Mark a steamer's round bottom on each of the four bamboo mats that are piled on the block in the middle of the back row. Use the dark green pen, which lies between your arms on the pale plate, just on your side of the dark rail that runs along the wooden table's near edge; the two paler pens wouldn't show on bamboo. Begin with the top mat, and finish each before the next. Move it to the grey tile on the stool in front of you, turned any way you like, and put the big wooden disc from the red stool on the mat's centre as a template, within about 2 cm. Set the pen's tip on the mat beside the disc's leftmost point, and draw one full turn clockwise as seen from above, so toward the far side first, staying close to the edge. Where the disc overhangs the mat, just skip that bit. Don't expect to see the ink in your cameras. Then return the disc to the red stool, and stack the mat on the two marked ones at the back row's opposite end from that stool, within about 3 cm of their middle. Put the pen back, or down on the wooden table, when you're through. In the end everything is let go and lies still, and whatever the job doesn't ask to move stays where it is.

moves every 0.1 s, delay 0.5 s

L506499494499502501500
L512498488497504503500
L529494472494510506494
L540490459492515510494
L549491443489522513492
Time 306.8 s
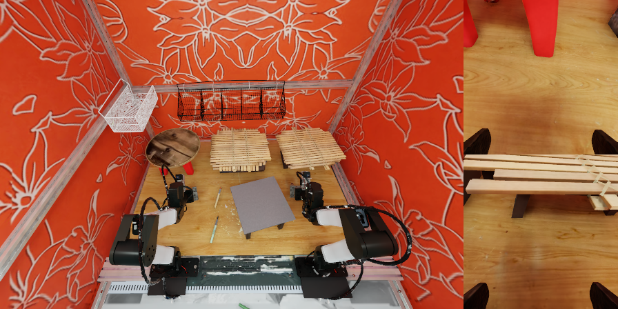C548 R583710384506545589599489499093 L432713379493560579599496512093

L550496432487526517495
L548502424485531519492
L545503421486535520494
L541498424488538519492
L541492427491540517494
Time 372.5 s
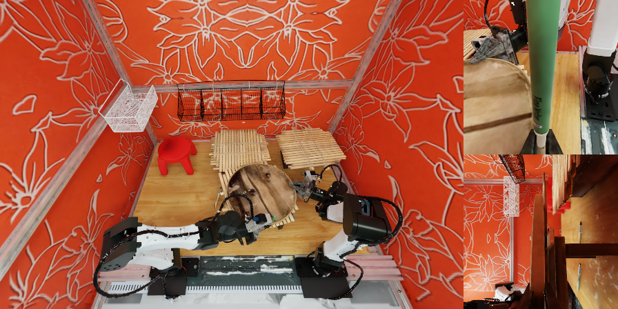C548 R558684367409499542500600500009 L527679319591530527525512404009

R499502499 L458544515491487512492
R500502499 L460543517489486512492
R500502500 L462542519489485511492
R500502500 L464540521488484510492
R499502499 L466538522487484509492
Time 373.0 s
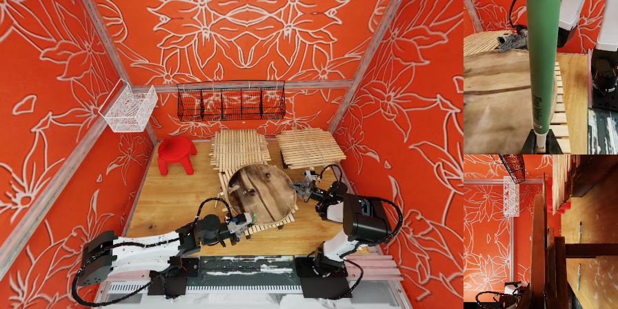C548 R558684367409499542500600500009 L512679322590524536535511407009

R500502499 L471526526488483506492
R500502500 L476514529490483502492
R500502500 L480508531491484500492
R500502499 L482501533492484498492
R500502499 L486500535493485498492
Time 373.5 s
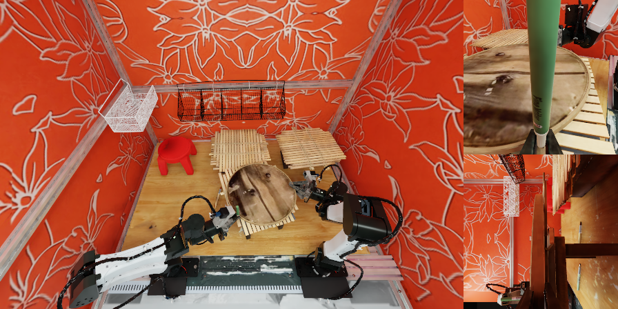C548 R558684367409499542500600500009 L498679330583521551551505414009

R500502499 L490500535493487498492
R499502499 L494500537493488498492
R499502499 L495500537493489498492
R500502499 L498500536493490498492
R500502499 L500501535493491498492
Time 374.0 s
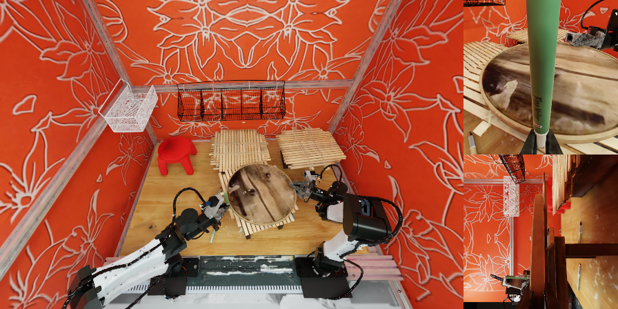C548 R558684367409499542500600500009 L489679342572521566568498427009

R500502499 L503501531493493499492
R499502499 L503503527492495501492
R500502499 L501498518493496502492
R500502499 L500492512494497503492
R500502500 L494486507494497503492
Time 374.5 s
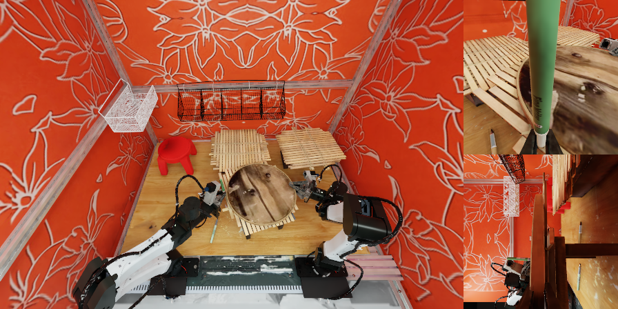C548 R558684367409499542500600500009 L486678357561524576579492439009

R499502499 L487485506494495503492
R499502499 L470501503487492508492
R500502499 L459519500479489513492
R500499500 L448540494468487518492
R500496500 L442555486460487520492
